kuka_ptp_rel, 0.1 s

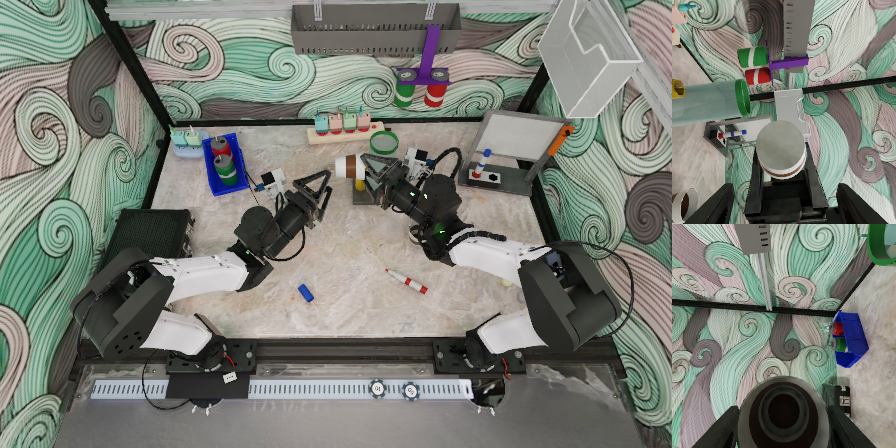R joints 29 82 36 49 -16 87, 349 -49 260, 69 72 5, 9 -1 -100, 59. L joints -42 79 27 60 -1 -83, 307 37 256, 75 -65 13, -17 0 99, 69. Camera -157 2 876, 51 2 -86, 0 -100 -2

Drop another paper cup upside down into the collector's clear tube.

R: PTP_REL {A1 -0.03, A2 -0.09, A3 0.10, A4 -0.29, A5 -0.03, A6 0.02}
R: GRIP(56.2)
L: GRIP(70.5)
